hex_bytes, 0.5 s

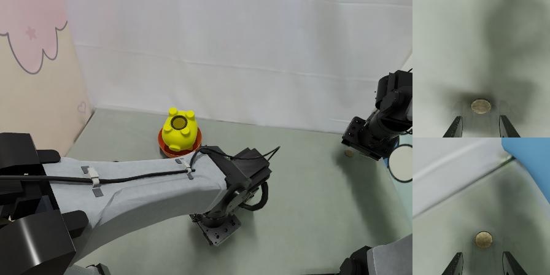R 410 521 337, 19 95 25, 80 0 -60, 41. L 16 536 136, -2 100 -2, 60 0 -80, 39. Camera 561, 1 82 57, 100 -1 0

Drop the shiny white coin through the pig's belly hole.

8008008008008008009097FD80D8788217FD7FC913
